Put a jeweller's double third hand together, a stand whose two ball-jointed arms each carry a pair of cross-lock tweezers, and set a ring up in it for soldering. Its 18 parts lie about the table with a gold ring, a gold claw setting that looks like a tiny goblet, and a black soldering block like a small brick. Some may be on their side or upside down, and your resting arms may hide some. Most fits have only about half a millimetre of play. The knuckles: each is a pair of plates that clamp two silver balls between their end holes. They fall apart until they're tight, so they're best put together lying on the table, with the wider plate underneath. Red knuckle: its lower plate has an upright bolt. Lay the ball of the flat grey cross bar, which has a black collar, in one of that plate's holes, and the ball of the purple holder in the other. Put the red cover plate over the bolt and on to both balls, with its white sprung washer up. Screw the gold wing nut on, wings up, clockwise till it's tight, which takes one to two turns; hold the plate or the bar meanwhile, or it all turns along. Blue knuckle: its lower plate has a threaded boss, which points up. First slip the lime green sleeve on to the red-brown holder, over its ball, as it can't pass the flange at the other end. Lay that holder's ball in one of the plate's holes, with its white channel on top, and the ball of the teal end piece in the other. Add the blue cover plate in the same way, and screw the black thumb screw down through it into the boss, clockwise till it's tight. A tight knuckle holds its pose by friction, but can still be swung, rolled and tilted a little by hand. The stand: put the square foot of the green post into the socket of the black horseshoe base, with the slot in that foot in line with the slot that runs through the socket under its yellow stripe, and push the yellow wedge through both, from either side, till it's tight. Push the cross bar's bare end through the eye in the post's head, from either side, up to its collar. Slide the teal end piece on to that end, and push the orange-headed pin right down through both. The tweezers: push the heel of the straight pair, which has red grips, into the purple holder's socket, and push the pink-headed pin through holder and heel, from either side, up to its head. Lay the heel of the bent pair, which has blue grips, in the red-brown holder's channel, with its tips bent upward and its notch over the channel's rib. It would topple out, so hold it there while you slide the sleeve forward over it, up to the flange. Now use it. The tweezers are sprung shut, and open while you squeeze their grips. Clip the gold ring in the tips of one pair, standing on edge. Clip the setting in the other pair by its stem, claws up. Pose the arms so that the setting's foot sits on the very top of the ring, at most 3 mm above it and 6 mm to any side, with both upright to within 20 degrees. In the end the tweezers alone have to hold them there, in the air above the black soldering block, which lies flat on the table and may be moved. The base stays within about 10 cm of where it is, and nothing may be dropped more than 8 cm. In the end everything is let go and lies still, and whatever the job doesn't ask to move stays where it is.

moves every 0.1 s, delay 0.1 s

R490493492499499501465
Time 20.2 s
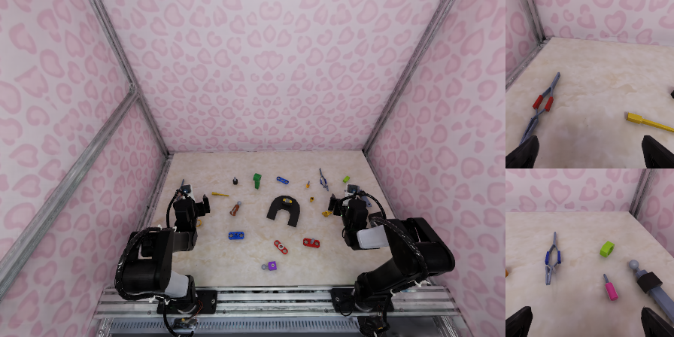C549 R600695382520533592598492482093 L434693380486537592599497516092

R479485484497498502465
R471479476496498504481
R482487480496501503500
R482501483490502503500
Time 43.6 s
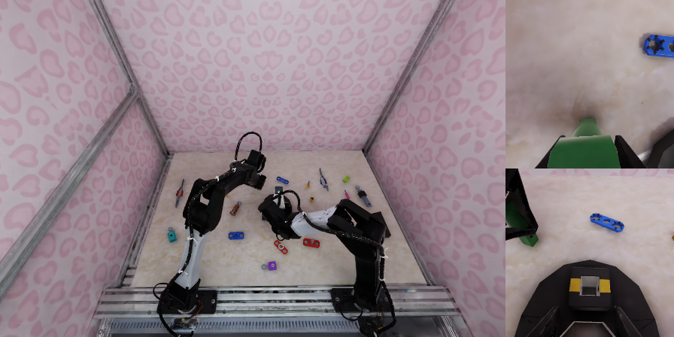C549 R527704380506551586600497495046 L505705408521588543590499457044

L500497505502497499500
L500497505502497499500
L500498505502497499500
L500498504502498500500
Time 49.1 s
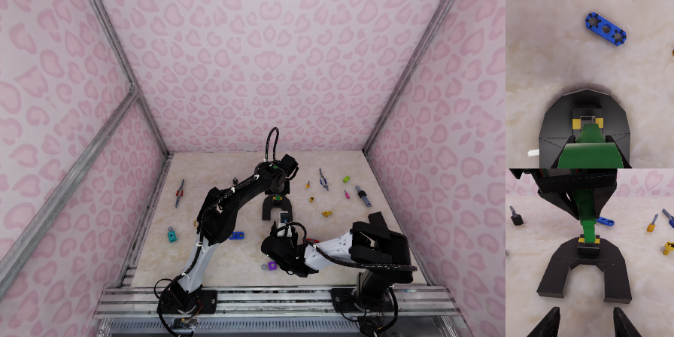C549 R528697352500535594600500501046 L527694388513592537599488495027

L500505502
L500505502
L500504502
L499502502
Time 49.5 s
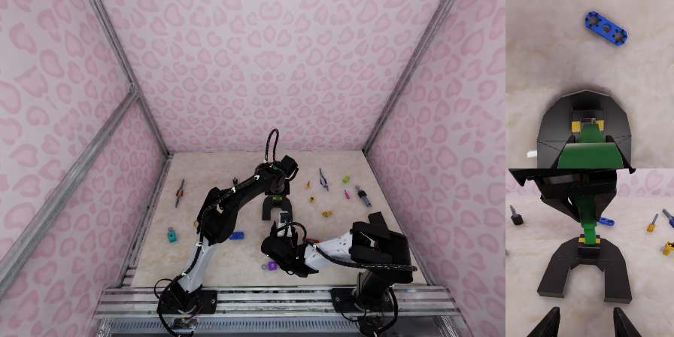C549 R528697352499535594600499501046 L527695388514592537599487495027

L499502501
L499502501
L499502501
L499502500
L499502500
L498502500
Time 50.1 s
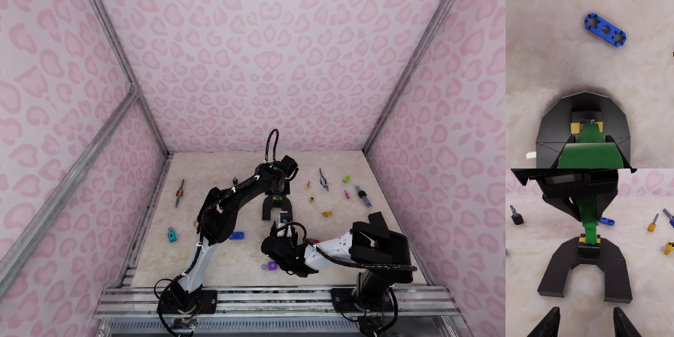C549 R527698352499535594600499501046 L527695388514592538599487495027

L498502500
L498502499
L498502498
L498502498
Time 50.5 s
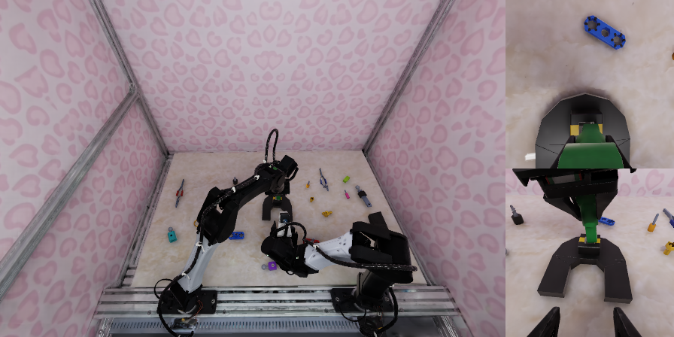C549 R527698352499535594600499501046 L527695389514591538599487495027

L498502498
L498504497
L498505497498501501490
L498505497
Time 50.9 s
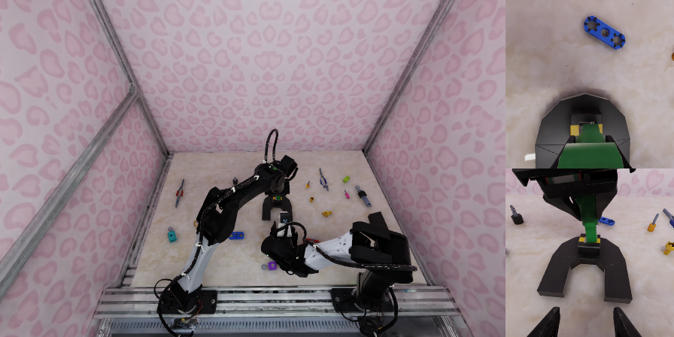C549 R527698352499535594600499501046 L527696389515591539599486495027

L498505497498501502490
L498505498497501502490
L497505499497501502490
L496505499497501502490
L496505500497500502490
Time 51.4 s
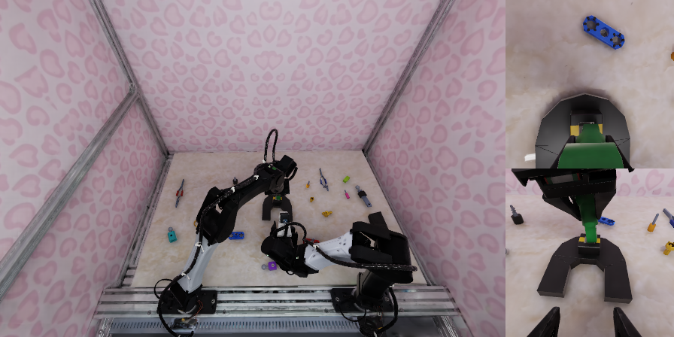C549 R528698352499535594600499501046 L527696389516591538599486494027

L495505500497500502490
L495505501497500502490
L495505501497500503490
L495505501497500503490
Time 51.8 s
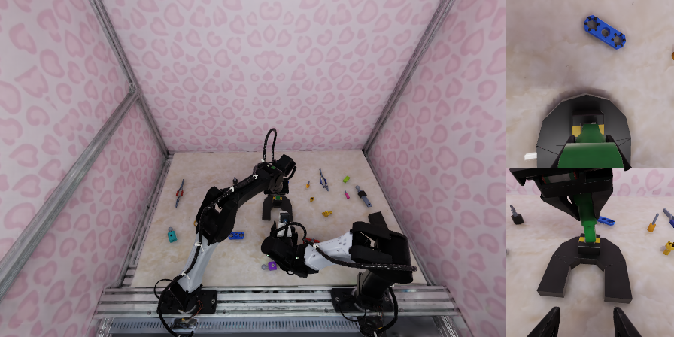C549 R528698352499535594600499501046 L526696389516592537599485494027

L498502501
L497500501
L498500501
L497500501
L497500501
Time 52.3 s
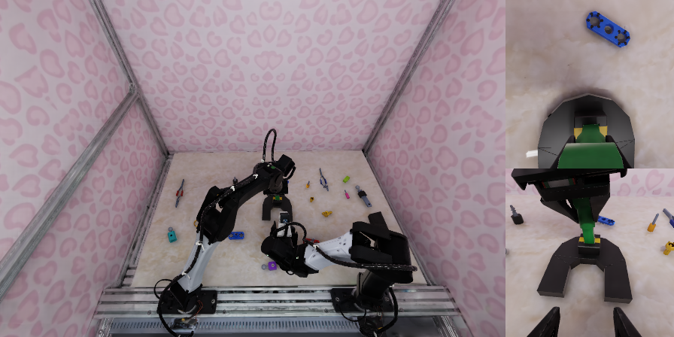C549 R528698352499535594600499501046 L526697389515592535599486494027

L497500500
L497500500
L497500500
L498499500
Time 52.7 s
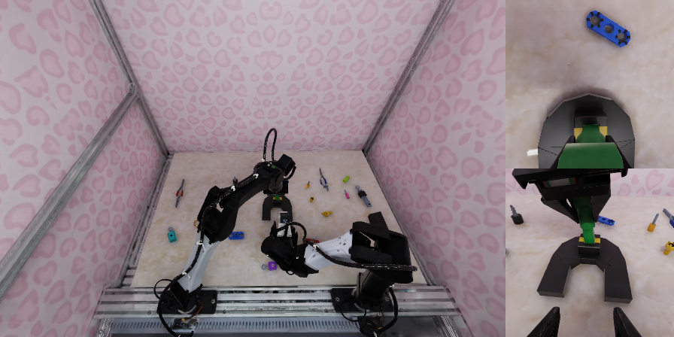C549 R528698352499535594600499501046 L526697390515593535599486494027

L498499500
L498499501
L498499501
L498499501
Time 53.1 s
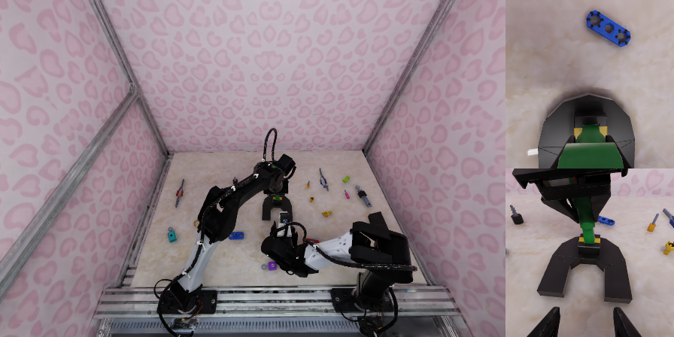C549 R528698352499535594600499501046 L526697390515593535599487494027

L500499500502501502490
L502499498504501503490
L502499498505501504490
L502500497506502506490
L503501496508501507490
L504501495509501507490
L504502494510500508490
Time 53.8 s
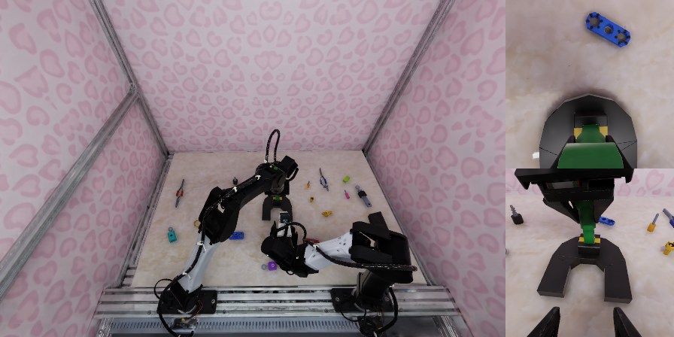C549 R528698352499535594600499501046 L527697389511592538599492492027

L505502493510501507490
L504501494508500505490
L503500495505500502490
L502498496
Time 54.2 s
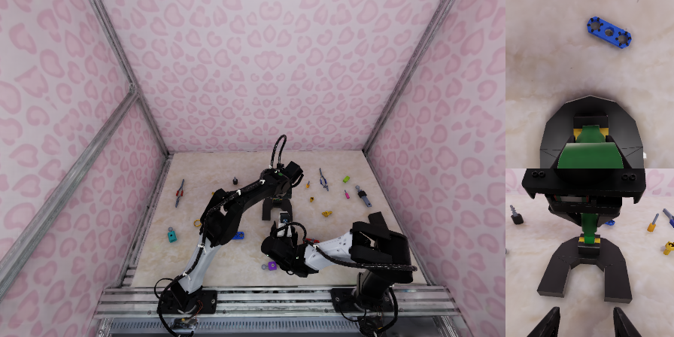C549 R528698352499535594600499501046 L527698388504589546600499492027

L502497496
L502497496
L502497496
L502497496
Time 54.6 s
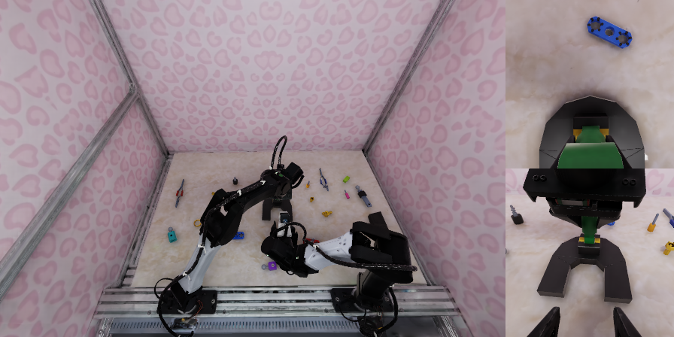C549 R528698352499535594600499501046 L527699388504588547600500492027

L502496496
L502494497
L501494498
L500493499
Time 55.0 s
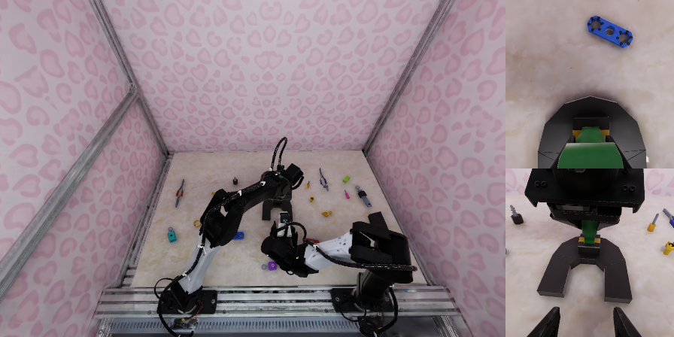C549 R528698352499535594600499501046 L527699388504588548600500492027

L500493499
L501493499
L501497499
L500501499501500499490
L500506500502500499490
L500509500
L500513501
L499515502
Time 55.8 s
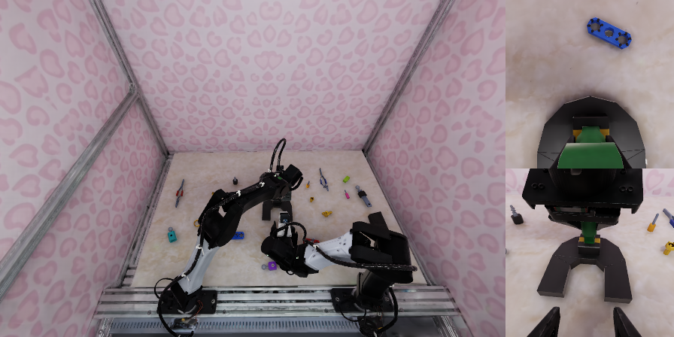C549 R528698352499535594600499501046 L527700388506587549600498492027

L499515503499500501490
L500515501
L501516498497500502490
L501519496497501503490
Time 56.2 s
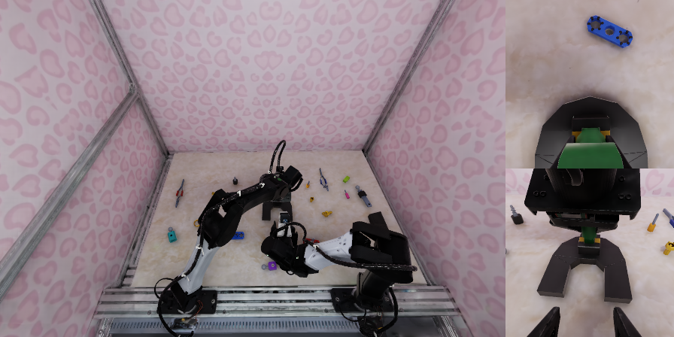C549 R528698352499535594600499501046 L527701388506587549600498492027

L501519496497501503490
L500518498497501503490
L500518498497500503490
L500518498497500503490
L500518498497500502490
L500518498497501503490
L500518498497501503490
L500517498497500502490
L500513498
L499507498
L499506498
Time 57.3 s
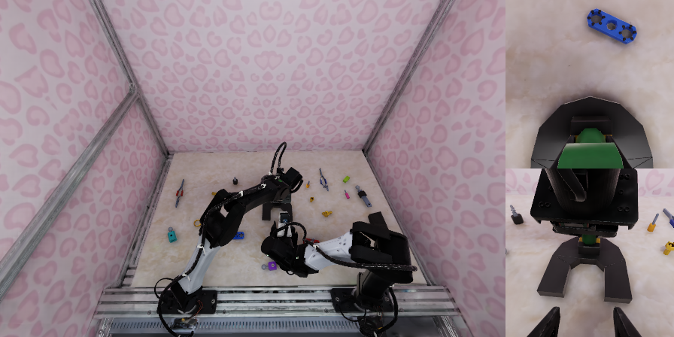C549 R528698352499535594600499501046 L527703388504587549600500492027

L499506498
L500506498
L500506498
L500506498
L500506498
L500506498
L500506498
L500505498
L499503500499500500490
L497500502500499500490
L497500502
L498500501
L499500501500500500514
L499500501500500500512
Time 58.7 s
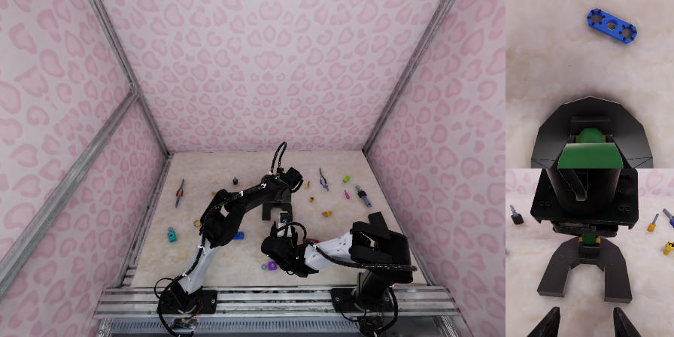C549 R528698352499535594600499501046 L527703388504587549600500492027

L499500501500500500510
L501494504
L502494504502500498500
L502494504502500498500
L503485499503500498500
L504476493503500498500
L504468488502500498500
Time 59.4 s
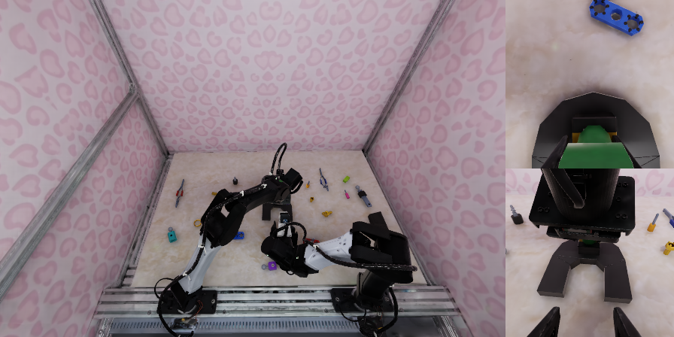C549 R528698352499535594600499501046 L527705387502588547600501492038

L502459486503500498500
L502460487503500498500
L504461493505500496500
L505460501507500494500
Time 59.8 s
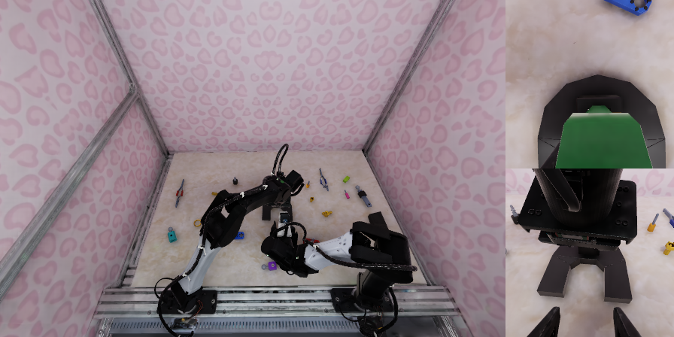C549 R528698352499535594600499501046 L525705382498591542599506491038

L508458508509499492500
L510457510510499491500
L511457512511499491500
L511458512511499491500
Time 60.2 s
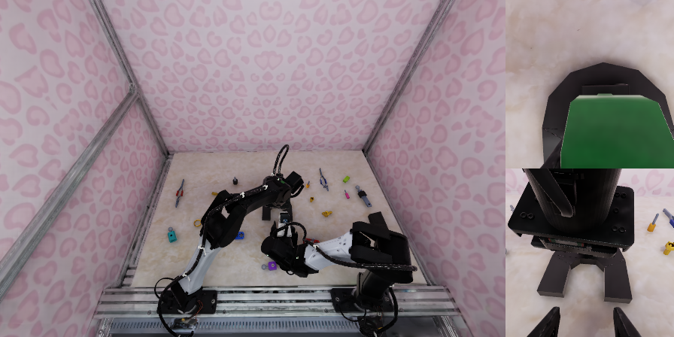C549 R528698352499535594600499501046 L524705380496592540599508491038

L511463511510500492500
L509473510508500494500
L506485507505500497500
L503494507504499498500
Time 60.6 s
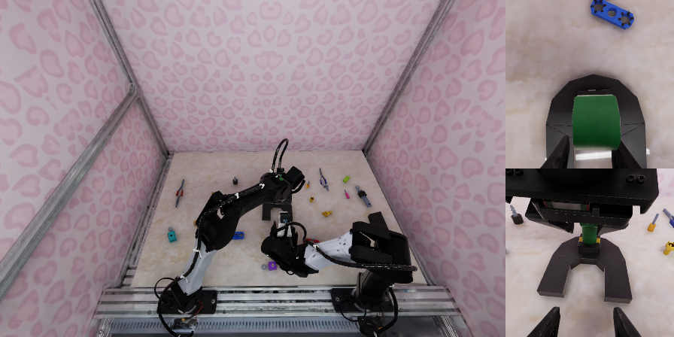C549 R528698352499535594600499501046 L526696382503589546600501492038

L499500503
L498503500
L497504498
L497504497
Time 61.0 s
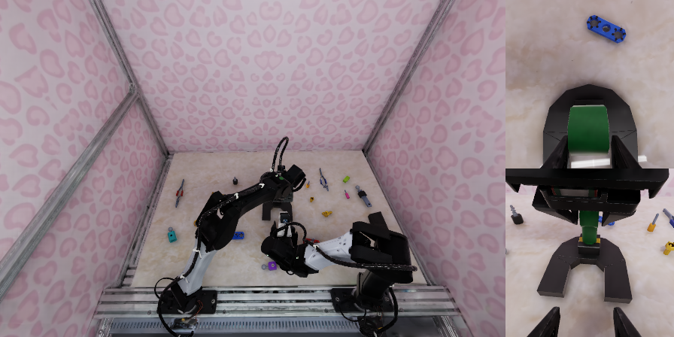C549 R528698352499535594600499501046 L527694383504587549600499492038

L497504498
L497504498
L498503498
L498503498
L499501499
